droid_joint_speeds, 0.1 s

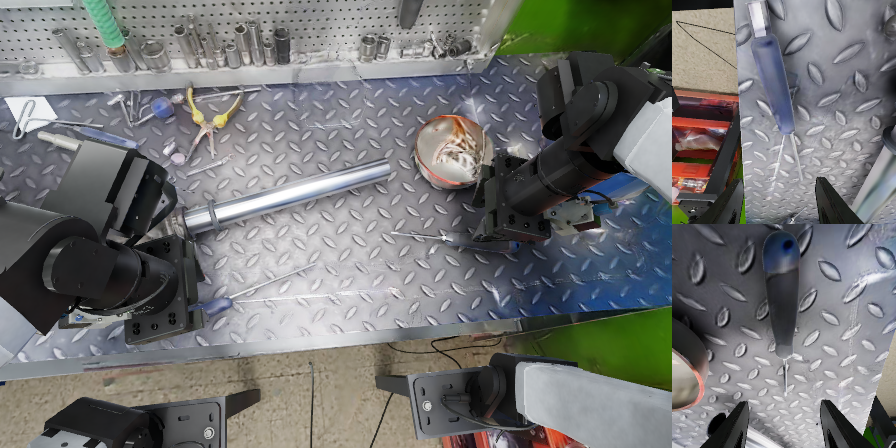R joints -11 81 56 -65 -10 92, 229 -244 93, 4 17 -98, -97 23 0, 51. L joints -19 64 44 -64 11 -118, 157 140 92, 3 -22 -98, 99 14 0, 51. Camera 59 0 552, 37 -8 -93, -10 -99 5

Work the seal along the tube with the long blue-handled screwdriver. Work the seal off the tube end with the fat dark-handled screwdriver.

[0.00, 0.13, -0.35, 0.49, 0.00, 0.00, 0.46, -0.01, 0.09, -0.40, 0.54, 0.00, -0.01, 0.46]
